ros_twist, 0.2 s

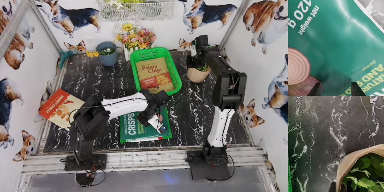R 527 -295 119, 49 1 -87, 2 -100 -1, 7. L 188 -9 56, -1 0 -100, -69 72 0, 40. Camera -133 23 868, 51 -2 -86, -4 -100 0

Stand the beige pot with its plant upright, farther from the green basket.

right_twist: {linear: {x: -0.220, y: -0.033, z: 0.011}, angular: {x: 0.00, y: 0.03, z: -0.12}}
right_gripper: {position: 0.000}
left_twist: {linear: {x: 0.031, y: 0.142, z: 0.055}, angular: {x: -0.04, y: -0.01, z: 0.29}}
left_gripper: {position: 0.040}
